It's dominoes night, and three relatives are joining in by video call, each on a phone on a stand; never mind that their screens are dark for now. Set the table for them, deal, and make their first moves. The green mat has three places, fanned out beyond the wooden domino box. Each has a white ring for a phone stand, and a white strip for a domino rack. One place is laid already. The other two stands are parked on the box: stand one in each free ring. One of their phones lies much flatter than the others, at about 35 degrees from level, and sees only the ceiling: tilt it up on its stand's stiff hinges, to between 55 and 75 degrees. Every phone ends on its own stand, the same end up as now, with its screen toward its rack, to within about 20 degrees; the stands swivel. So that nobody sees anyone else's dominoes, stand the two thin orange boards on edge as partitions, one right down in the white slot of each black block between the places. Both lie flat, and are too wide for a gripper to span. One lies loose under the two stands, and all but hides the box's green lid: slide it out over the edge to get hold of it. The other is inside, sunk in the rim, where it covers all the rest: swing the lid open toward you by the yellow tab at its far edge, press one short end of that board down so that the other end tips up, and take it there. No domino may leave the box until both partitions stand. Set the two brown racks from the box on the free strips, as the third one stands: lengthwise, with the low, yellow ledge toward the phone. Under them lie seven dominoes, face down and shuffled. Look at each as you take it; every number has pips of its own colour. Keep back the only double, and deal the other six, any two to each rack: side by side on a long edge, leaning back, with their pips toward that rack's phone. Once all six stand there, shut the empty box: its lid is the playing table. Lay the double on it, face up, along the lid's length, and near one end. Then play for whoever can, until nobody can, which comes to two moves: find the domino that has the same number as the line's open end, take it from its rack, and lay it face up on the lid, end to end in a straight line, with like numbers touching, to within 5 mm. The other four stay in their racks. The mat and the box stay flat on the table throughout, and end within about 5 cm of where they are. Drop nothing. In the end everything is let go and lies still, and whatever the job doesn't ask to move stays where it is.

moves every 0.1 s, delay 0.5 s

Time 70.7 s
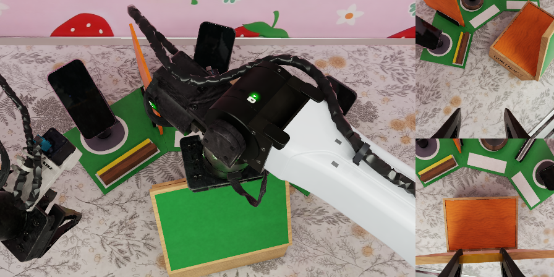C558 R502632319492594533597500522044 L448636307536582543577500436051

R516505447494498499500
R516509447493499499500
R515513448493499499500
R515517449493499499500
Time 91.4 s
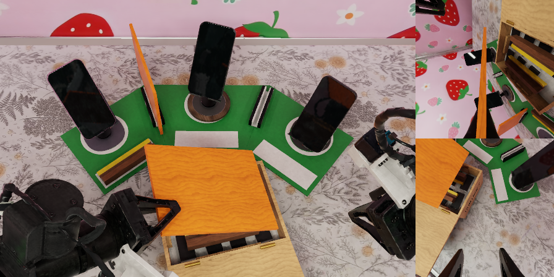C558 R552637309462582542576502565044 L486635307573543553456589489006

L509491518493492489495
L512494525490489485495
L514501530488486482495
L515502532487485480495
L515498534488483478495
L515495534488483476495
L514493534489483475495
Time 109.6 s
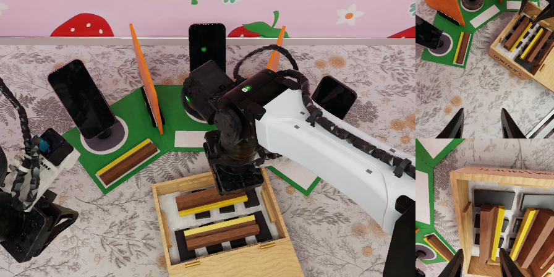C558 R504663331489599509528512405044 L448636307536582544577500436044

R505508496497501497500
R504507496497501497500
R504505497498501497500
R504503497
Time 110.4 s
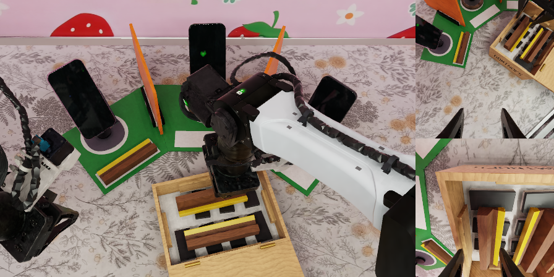C558 R504666331490599507525509404044 L448636307536582543577500436044

R501505498499500499500
R501510497498500498500
R501514496498500497500
R502513496498500497500
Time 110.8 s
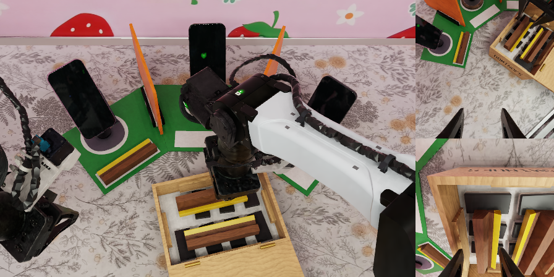C558 R504666330491599505525508403044 L448636307536582543577500436044

R502513496498500497500
R503512497498500497500
R504514497497500497500
R504515497497500497500
R504515497497500497500
R504512498498500498500
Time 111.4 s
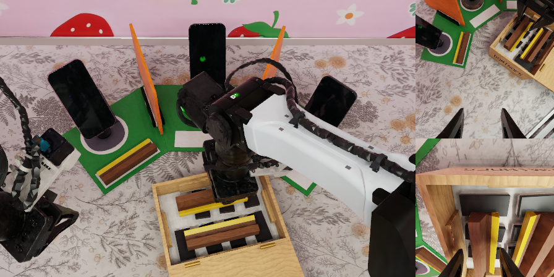C558 R504669329492600504525506403044 L448636307536582543577500436044

R504509498
R503506498
R503505499
R502505499
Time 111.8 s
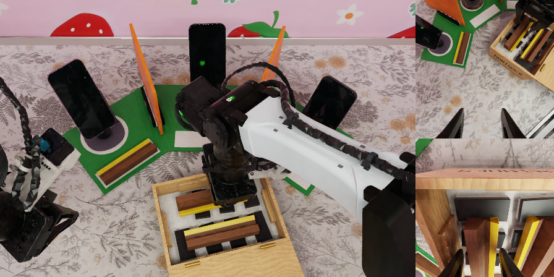C558 R504672329495600501525503403044 L448636307536583543577500436044

R502505499
R502505500
R501503500
R501502501
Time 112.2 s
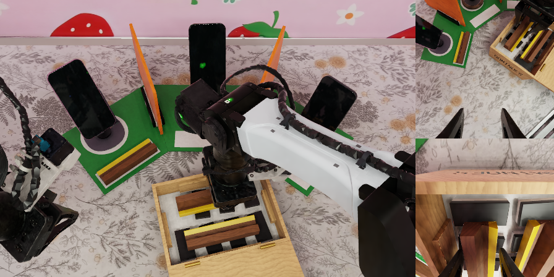C558 R505673328495600501525502403044 L448636307536583543577500436044

hold
hold
R500500501500500500478
R500500501500500499478
R500500500500500499489
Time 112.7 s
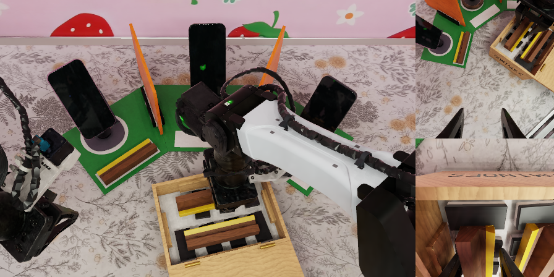C558 R505674328496600500525501403044 L448636307536583543577500436044

R501499500500500499491
R501500500499500499491
R501499500499500499491
R501493500
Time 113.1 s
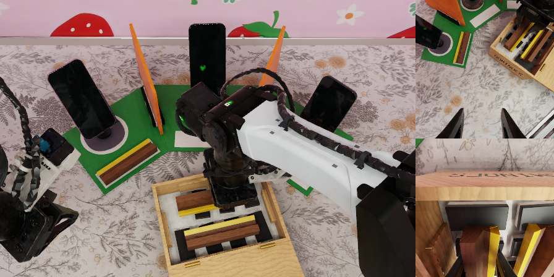C558 R505674328496600501525502403032 L448636307536583543577500436044

R500486500
R501478500
R500471499
R500464498
R501459497
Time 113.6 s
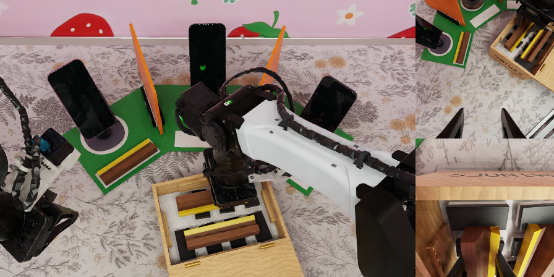C558 R505674328496600500525501403032 L448636307536583543577500436044

R505461499501493501490
R510465500502487501490
R514474502503480500490
R515476505505476500490
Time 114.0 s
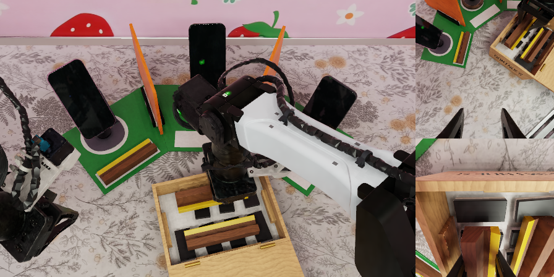C558 R505669329497600500525501403032 L448636307536583543577500436044

R514475509507473501490
R513473510508471502490
R512471510509470502490 L511505501499503501505
R511471510509470502490 L522510502499506502505
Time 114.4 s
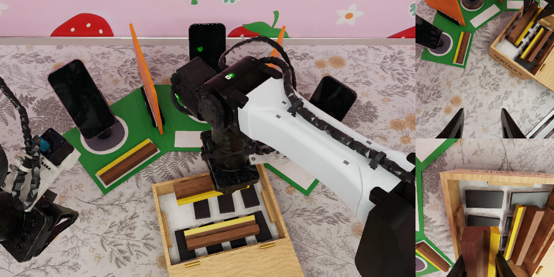C558 R506662329499600500536500407032 L448636307536583543577500436044

R510473509508472501490 L533515504498509503500
R509476508508475501490 L536516508499508504500
R507477507507478501490 L534517509499507504500
R506476507508479501490 L534516511500507504500
